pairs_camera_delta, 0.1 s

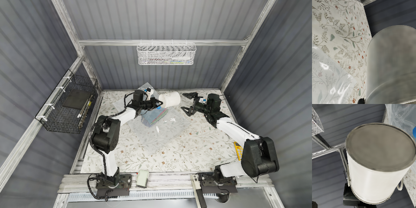R 177 -16 817, -77 -32 55, 0 86 51, 95. L 34 -5 892, 88 -9 47, 42 -33 -85, 4. Camera 885, 0 -63 -78

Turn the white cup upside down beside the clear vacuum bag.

R: position x=-4 y=-3 z=-3 rotation rx=+0.1 ry=-0.7 rz=-0.4 | L: position x=+3 y=-13 z=-14 rotation rx=+5.4 ry=+2.5 rz=-0.1 grip=-4
